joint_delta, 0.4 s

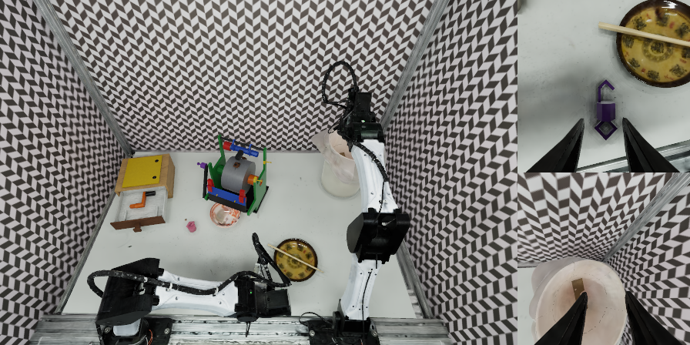R joints -2 116 128 -44 23 -16, 556 -392 337, 75 -43 -50, -21 -88 43, 50. L joints -85 109 69 -40 -29 -68, 118 -57 42, 49 -11 -86, -24 -97 -1, 52. Camera -103 -68 887, 63 2 -78, 1 -100 -1

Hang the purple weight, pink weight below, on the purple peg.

R500500500500500500501 L515516487552509518499
